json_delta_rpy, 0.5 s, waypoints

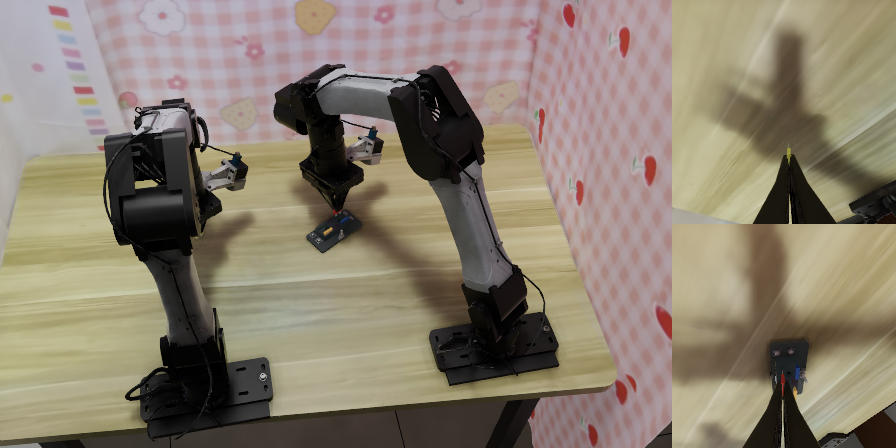R 298 -28 48, -15 -9 -98, -84 -52 18, 3. L 281 223 57, -1 0 -100, -85 -53 1, 3. Camera -480 116 980, 61 -11 -78, -18 -98 0

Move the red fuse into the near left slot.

{"right": {"position": {"x": -2.7, "y": -1.1, "z": -10.9}, "rotation": {"roll": -1.3, "pitch": 1.1, "yaw": -0.5}, "grip": 0.00}, "left": {"rotation": {"roll": -0.1, "pitch": -0.1, "yaw": 0.0}, "grip": 0.00}}
